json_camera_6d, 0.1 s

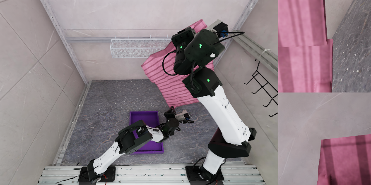R 185 -233 423, 28 -85 45, 62 51 59, 11. L 237 111 796, 30 -70 65, 48 70 53, 11. Camera 801, 0 -64 -77
{"right": {"position": [0.185, -0.233, 0.423], "rotation": [0.732, -0.116, -0.671, 0.623, 0.512, 0.591], "gripper": 0.011}, "left": {"position": [0.237, 0.111, 0.796], "rotation": [0.826, -0.148, -0.544, 0.476, 0.702, 0.530], "gripper": 0.011}}

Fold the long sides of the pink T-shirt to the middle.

{"right": {"position": [0.200, -0.229, 0.423], "rotation": [0.770, -0.067, -0.634, 0.564, 0.536, 0.628], "gripper": 0.000}, "left": {"position": [0.209, 0.079, 0.758], "rotation": [0.810, -0.119, -0.575, 0.482, 0.693, 0.536], "gripper": 0.000}}
